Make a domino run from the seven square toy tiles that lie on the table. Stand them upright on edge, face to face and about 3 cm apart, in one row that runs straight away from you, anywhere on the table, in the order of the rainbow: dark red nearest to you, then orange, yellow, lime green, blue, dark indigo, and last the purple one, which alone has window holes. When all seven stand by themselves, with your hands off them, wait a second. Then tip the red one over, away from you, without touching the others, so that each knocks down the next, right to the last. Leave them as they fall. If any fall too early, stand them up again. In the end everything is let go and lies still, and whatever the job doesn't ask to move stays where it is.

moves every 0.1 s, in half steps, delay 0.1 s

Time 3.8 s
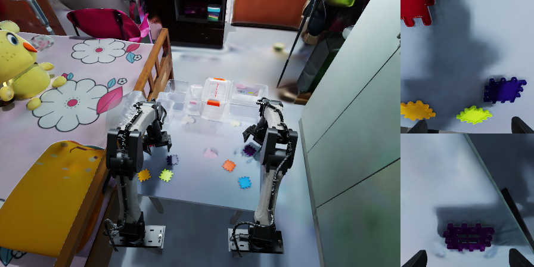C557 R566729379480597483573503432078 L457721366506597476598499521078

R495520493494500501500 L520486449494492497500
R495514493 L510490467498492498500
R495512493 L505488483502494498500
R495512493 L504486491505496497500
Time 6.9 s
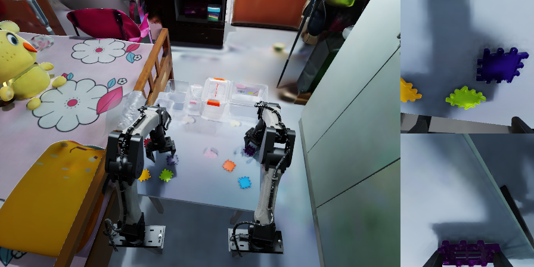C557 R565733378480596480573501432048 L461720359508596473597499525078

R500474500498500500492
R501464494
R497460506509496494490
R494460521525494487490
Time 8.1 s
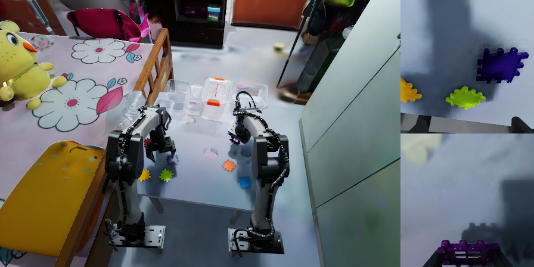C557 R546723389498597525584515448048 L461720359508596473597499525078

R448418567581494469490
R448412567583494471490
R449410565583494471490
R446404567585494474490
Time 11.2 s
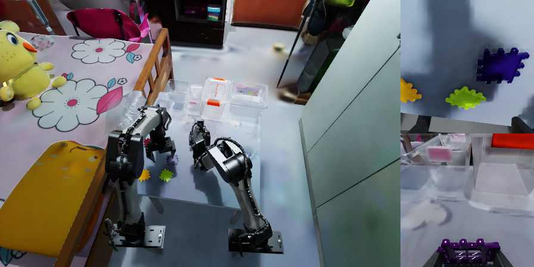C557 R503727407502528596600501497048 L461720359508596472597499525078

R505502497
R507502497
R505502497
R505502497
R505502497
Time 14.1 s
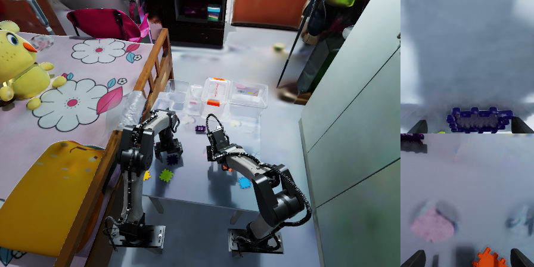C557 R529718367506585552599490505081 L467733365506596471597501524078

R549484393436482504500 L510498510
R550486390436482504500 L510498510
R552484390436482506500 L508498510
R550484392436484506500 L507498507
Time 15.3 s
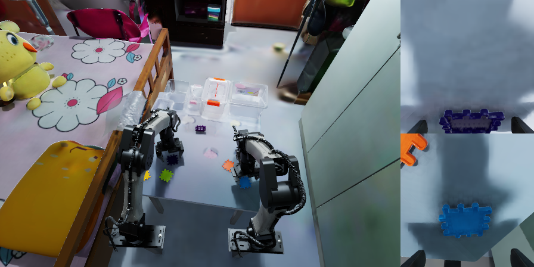C557 R554726334511596476597495523081 L469734366508596473597499525078

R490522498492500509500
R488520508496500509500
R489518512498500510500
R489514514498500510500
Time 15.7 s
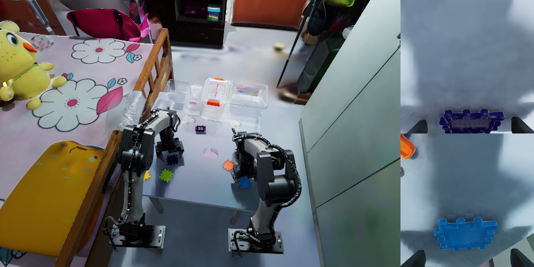C557 R554731334511595471597496524081 L469734366508596473597499525078

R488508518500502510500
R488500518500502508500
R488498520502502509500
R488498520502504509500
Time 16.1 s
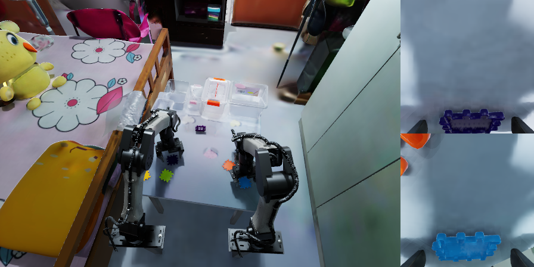C557 R554733334511595469597497525081 L469734366508596473597499525078

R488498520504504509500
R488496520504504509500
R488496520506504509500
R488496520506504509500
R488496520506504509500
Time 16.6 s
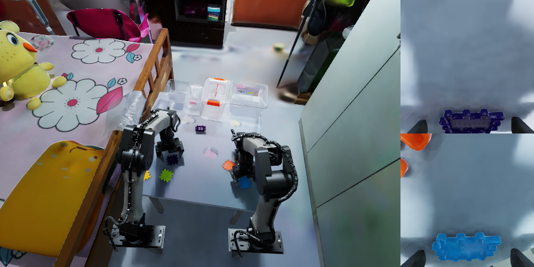C557 R554733335511594469597497526081 L469734366508596473597499525078

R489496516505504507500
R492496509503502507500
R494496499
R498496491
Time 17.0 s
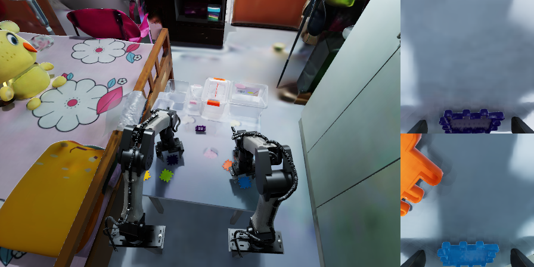C557 R553733338508596472597499524081 L469734366508596473597499525078

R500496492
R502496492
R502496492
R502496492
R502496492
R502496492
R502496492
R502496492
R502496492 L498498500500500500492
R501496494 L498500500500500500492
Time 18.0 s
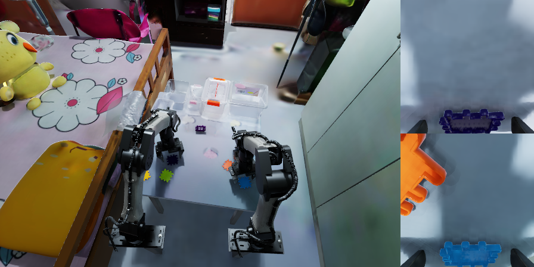C557 R552733338506596472597500524081 L469734366508596473597499525076

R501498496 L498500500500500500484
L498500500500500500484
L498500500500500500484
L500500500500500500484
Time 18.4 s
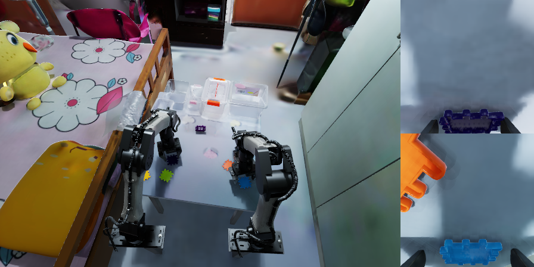C557 R552733337507595471597501524081 L469734366508596473597499525055

L500500500500500500484
L498500500500500500484
L500494502500500500484
L499486504500500500492
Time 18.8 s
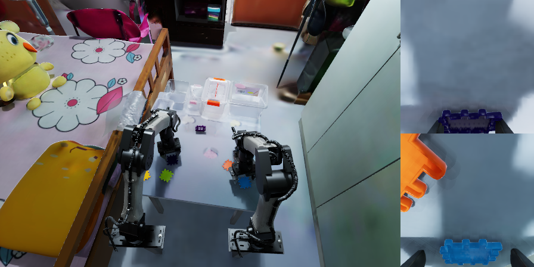C557 R552733337507595471597501524081 L469734366508596473597499525048

L500474508500500500492
L500464508498500500492
L500456512514500503490
L497452514529502508490
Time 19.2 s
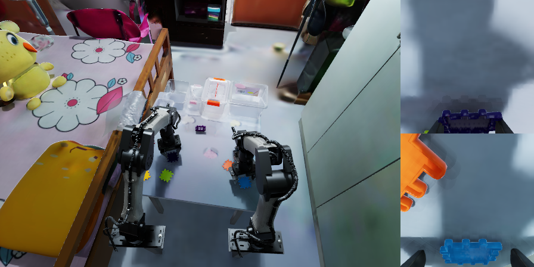C557 R552733337507595471597501524081 L470730369508597475597498525048

L499430514549500510490
L506406524569500511490
L517394528575498513490
L522396531575496513490
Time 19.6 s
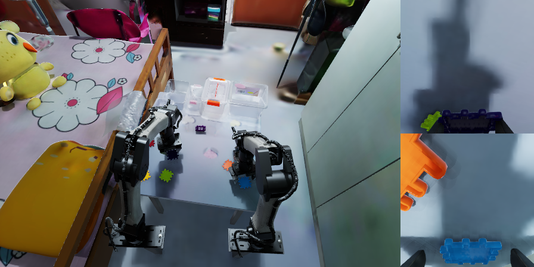C557 R552733337506596471597501524081 L471720368506600495597496522048

L535410539573494512490
L542420545573492512490
L557430562578492509490
L568430579585492504490
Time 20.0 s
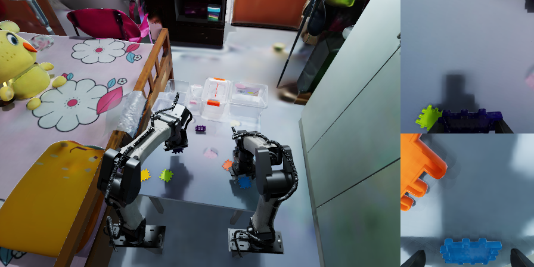C557 R552733337506596471597501524081 L478707369501596526598494517048

L573438594589494501490
L578438603594494498490
L575442608597496494490
L573442608597496492490
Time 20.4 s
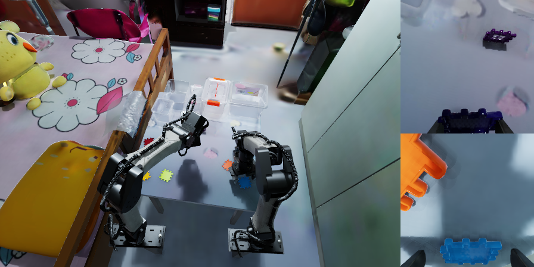C557 R552733337506596471597501524081 L491703377500582557599492511048

L563450606597498492490
L557460603595498494490
L543470592595498496490
L535466582595498496490
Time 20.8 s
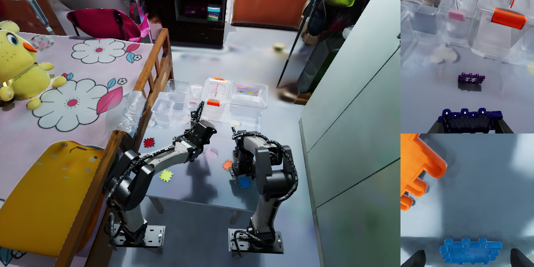C557 R552733337507596471597501524081 L501703389504555583599489503048

L521472567586500496490
L514480556580500497490
L504506542563502500490
L494522529546500503490
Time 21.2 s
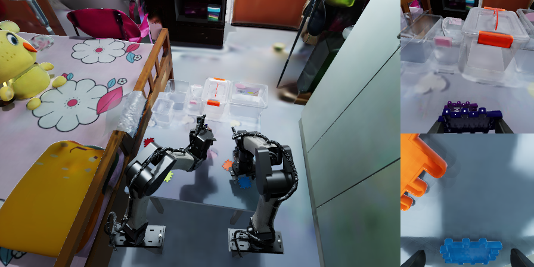C557 R552733337507595471597501524081 L506710397507529595600493495048

L491538515520498504490
L484556509499496504490
L480548506494494501490
L480544506494494501490
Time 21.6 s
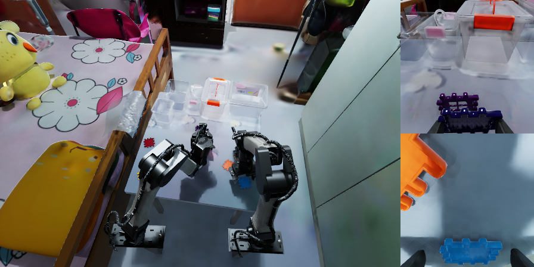C557 R552733337507595471597501524081 L506720398507525596600499493048

L484532507496494499490
L488522508
L490516508503496496490
L490510510503496494490
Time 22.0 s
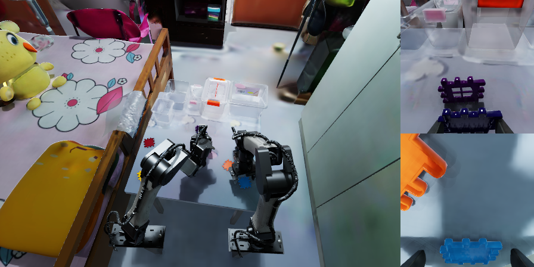C557 R552733337507595471597501524081 L505726398506530595600502493048

L490506510503496494490
L492502511505496495490
L492502511505496495490
L492502511505496495490
L490502510505496495490
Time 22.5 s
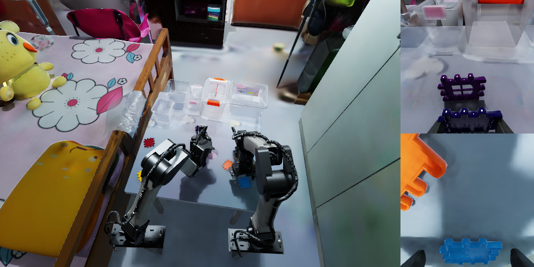C557 R552733337507595471597501524081 L505726398506530595600502493048

L492502509503496494490
L493502505
L495502503
hold
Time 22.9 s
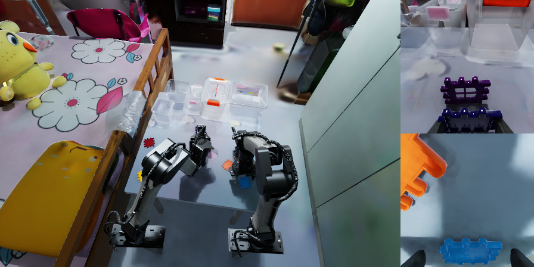C557 R552733337507595471597501524081 L504726399505529596600500495048

hold
hold
hold
R502502500500500500492 L500502500500500500535
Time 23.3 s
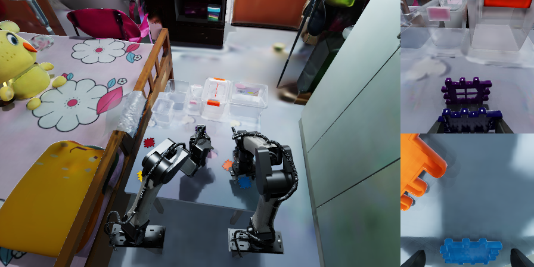C557 R552733337507595471597501524081 L504726399505528596600499495048

R500502500500502500492 L500502500500500500535
R500502500500502500484 L500500500500500500522
R500502502500500500484 L502492498
R502502502500500498484 L502484488
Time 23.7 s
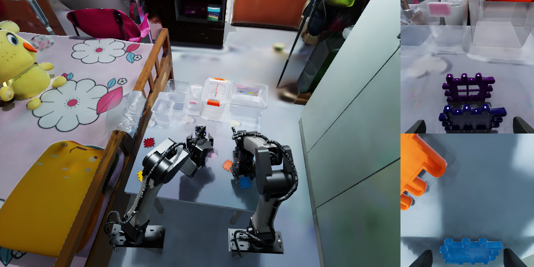C557 R552733337507595471597501524064 L503728399505529596600500495081

R502502502500500498484 L503478476
R500502502500500500484 L501464453
R500502502500502500484 L498444436
R499496504500502500484 L499424443498494491500
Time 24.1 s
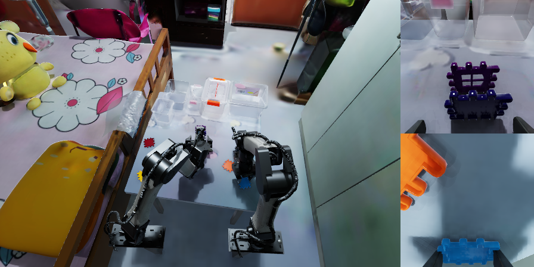C557 R552733337507595471597501524048 L502729395504532595600501495081

R498490508500500500492 L499420455493488484500
R499476514500500500492 L478436455480478480500
R498464520500500500492 L460460443465472479500
R494448509512504500490 L450476433456468477500
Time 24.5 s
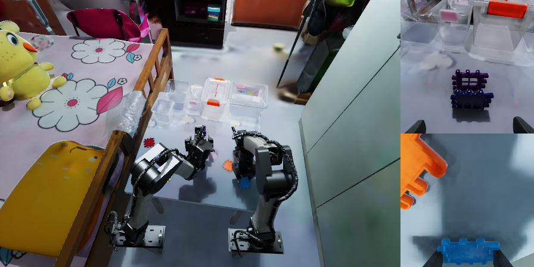C557 R552732338506596471597501524048 L502719389503536593600492500081

R492438490524508503490 L447484426452468476500
R479414461536518503490 L445490426452468476500
R468400443544526503490 L446494424450468474500
R445400461553532502490 L446496422448470474500
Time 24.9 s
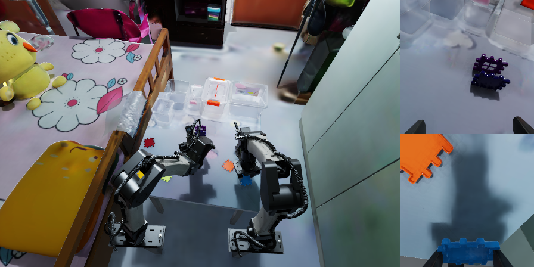C557 R551721336505599487598498520048 L495716381495555584596481518081

R429408480555538502490 L446496422448470472500
R413424528562540506490 L440496423448470472500
R407436567572542506490 L440496421448470472500
R401444609582536510490 L442496419448470472500
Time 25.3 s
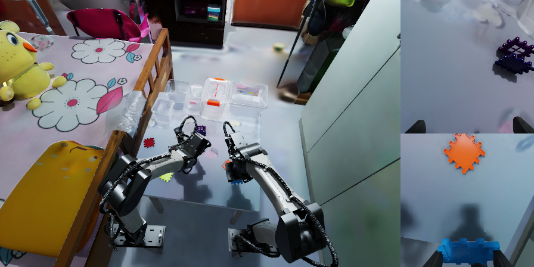C557 R538706332502599516599497510048 L487716372492574567589475538081

R393442642595530514490 L447494418449472470500
R394444659599524517490 L449494417449472470500
R391448662599520517490 L451492415449472470500
R399454664596518519490 L453494415449474468500
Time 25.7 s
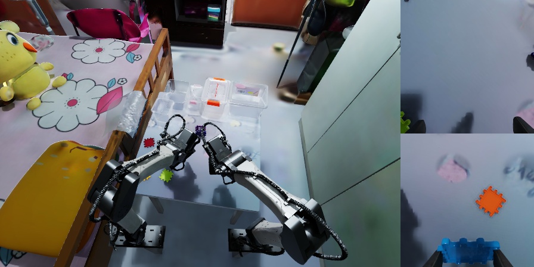C557 R522702346500587550600497504048 L478717363494588547577474559081

R403450660598516521490 L456494414449474468500
R416446657599518523490 L458496414449474468500
R423442652599516525490 L460498411449476468500
R439442643601514526490 L462500411449478468500
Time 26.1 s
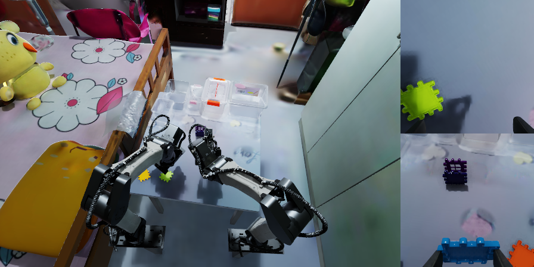C557 R509705365500564577600501500048 L470719355503597526561478576081

R454438634601514526490 L462502411450478466500
R471454619593514522490 L468508412451480468500
R483472609586514519490 L474514411451482470500
R498502591567512511490 L487524418454488473500
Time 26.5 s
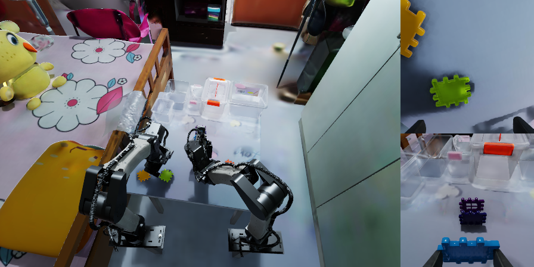C557 R501708380498538592600505500048 L462720349515599509544486588081

R511522578552512506490 L496532426456492475500
R515534550526510501490 L506542440465500483500
R508532532508506500490 L511544453474504487500
R501508527507506505490 L515540466483506493500
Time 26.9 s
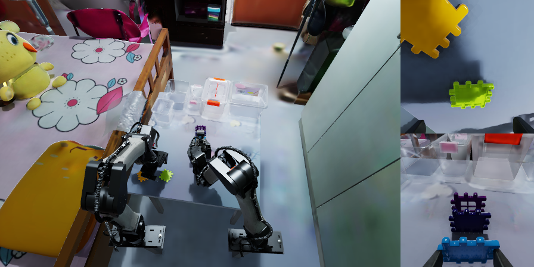C557 R503724387501530595600499499048 L460725344524597496536495593081

R499506524507506505490 L514536480489506494500
R502508521505506505490 L512530488493506495500
R502506519505506505490 L514528489493506495500
R502502519507506505490 L515522487493506495500
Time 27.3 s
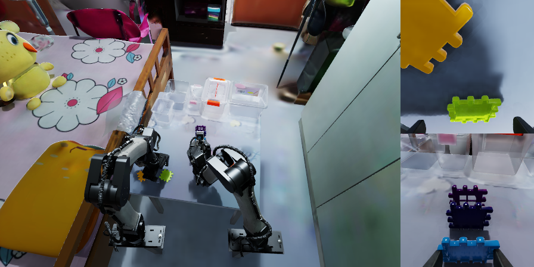C557 R503726388502531595600498499048 L460730345525597494536497593081

R503504517506506503490 L515520487491506496500
R503504515506504503490 L513512484491506496500
R505504515506504503490 L513508486491506496500
R505504515506504503490 L511500486493504495500
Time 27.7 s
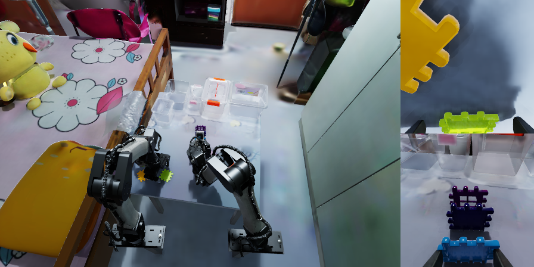C557 R503726388502531595600498498048 L461733346525596492536498593081

R503504515505506505490 L511496486495504495500
R503504515505506505490 L511496486495504495500
R504504511504504503490 L513496486495506495500
R505504505 L513496486495506495500
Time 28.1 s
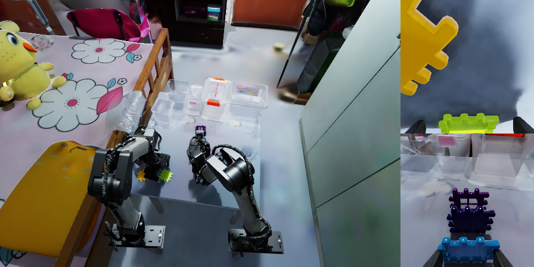C557 R503727390502530595600499498048 L461734346525596492536498593081

R506504501 L513496484495506495500
R506504501 L509498485494504497500
R504504501 L507498487494504499500
R504504501 L505498487496504499500
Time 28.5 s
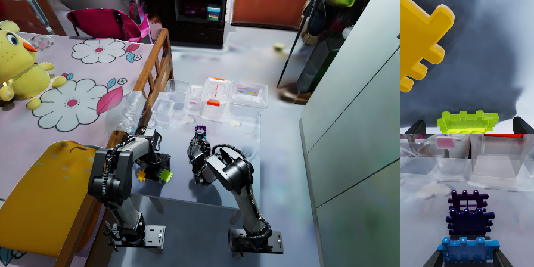C557 R503727390503529596600500497048 L462733346527596492536498593081

R504504499 L500498488
R502504498 L500498490
R502504498 L498498491
R502504498 L499500494
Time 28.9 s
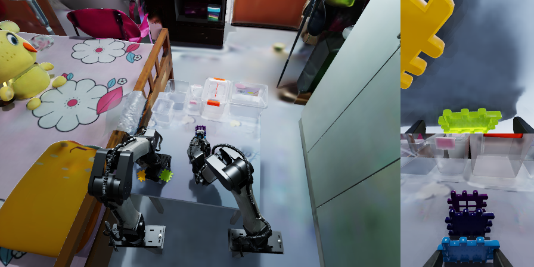C557 R503727390503529596600500497048 L462733345527596490538499593081

R502504498
R502504498
R502504498
R502504498500502500534 L498500500500500500492
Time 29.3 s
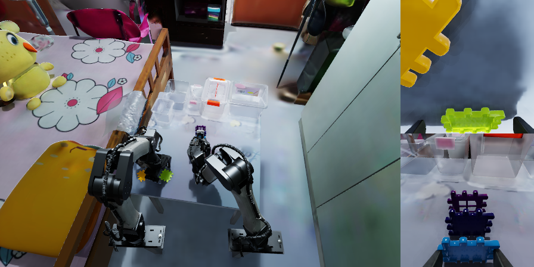C557 R503727390503529596600500497048 L462733345527596490538499593081

R502504498500502500534 L498502500500500500492
R500498500500500500521 L498502500500500500484
R494480501506498503500 L498502500500500500484
R492470490507498505500 L498502500500500500484
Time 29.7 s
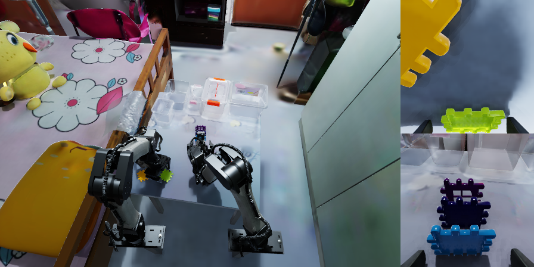C557 R505730390505532595600497496081 L462733345527596490538499592061

R490464480507498505500 L498502500500500500484
R490448457507498505500 L498502500500500500484
R491428443509498506500 L500502500500500500484
R486422448498500510500 L502496502500500500484
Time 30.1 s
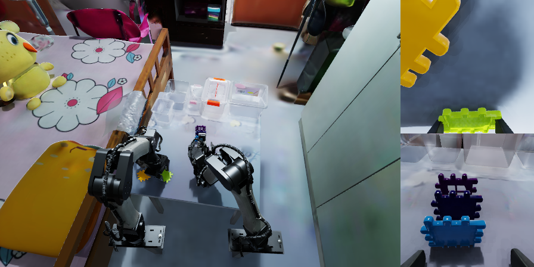C557 R506729386506532594600497495081 L462733345527596490538499592048

R489430461487504514500 L501490506500500500492
R509446465468510516500 L502476513500498500492
R523462458454512517500 L502464521500498500492
R532474453445514520500 L495454517510506510490
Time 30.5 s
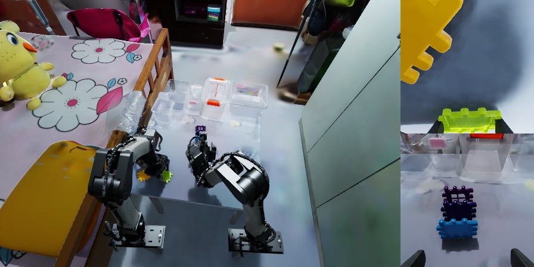C557 R506719381507539592600502491081 L462732345527596489538500592048

R533486447439512521500 L486450508516512521490
R543502445433512521500 L481436494528518534490
R547512438431510521500 L480418498541522543490
R546510434430508523500 L487410504548522544490
